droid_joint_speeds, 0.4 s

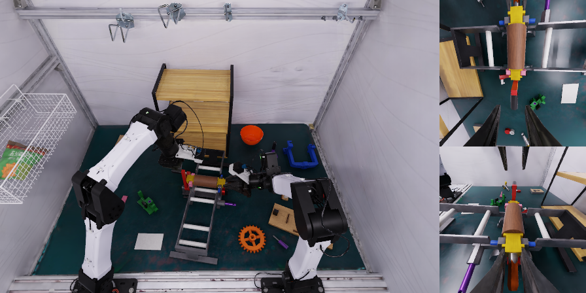R joints 9 102 51 -1 -64 -51, 341 -99 106, 14 93 -34, 99 -13 4, 25. L joints -30 121 129 -89 7 70, 365 76 198, 9 -19 -98, -98 17 -12, 39. Camera -139 -67 873, 66 0 -75, -1 -100 0

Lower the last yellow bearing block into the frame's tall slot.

[0.00, 0.00, 0.00, 0.02, 0.00, 0.02, 1.00, 0.00, 0.00, 0.00, 0.00, 0.00, 0.00, 0.57]
